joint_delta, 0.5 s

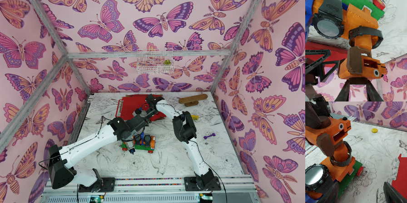R joints 31 139 119 -61 -65 -81, 338 88 133, -43 80 -41, 88 47 -1, 69. L joints -52 85 76 -70 -31 110, 249 132 203, 50 19 -84, -37 93 -1, 27. Camera -107 -27 906, 63 0 -77, -1 -100 -1

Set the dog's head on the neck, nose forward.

R500500500500500500501 L500501474523500502493
